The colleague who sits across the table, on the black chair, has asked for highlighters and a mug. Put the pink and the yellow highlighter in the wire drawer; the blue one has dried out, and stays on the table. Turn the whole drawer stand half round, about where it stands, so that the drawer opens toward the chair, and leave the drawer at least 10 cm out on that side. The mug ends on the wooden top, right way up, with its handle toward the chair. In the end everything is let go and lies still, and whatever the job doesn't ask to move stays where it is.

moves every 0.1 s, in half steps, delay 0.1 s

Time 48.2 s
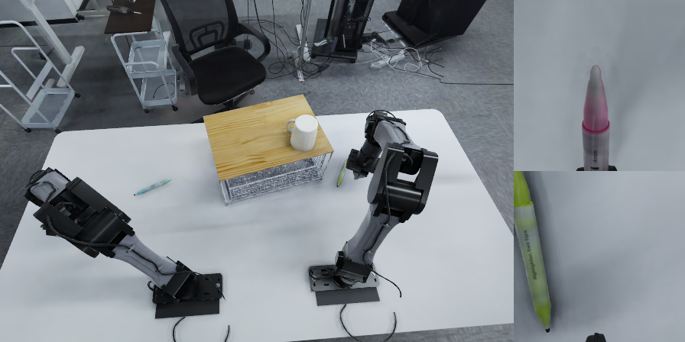C559 R589703363499600497590500457000 L381703321505600495454506589012

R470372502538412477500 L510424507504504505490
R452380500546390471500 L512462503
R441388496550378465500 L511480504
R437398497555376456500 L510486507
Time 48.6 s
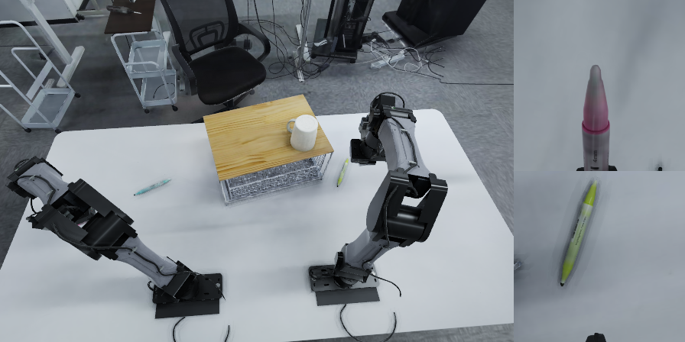C559 R585680363506598520600494497000 L380691323502600497454503589012

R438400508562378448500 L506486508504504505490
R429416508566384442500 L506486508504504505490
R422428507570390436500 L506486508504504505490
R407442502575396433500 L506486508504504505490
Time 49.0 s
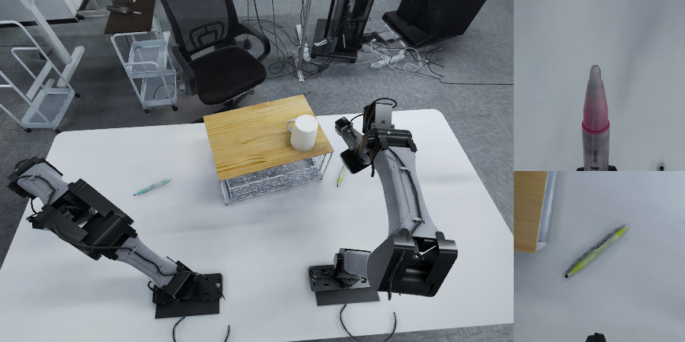C559 R574667358506588548582468548000 L380691322502600497454504589012

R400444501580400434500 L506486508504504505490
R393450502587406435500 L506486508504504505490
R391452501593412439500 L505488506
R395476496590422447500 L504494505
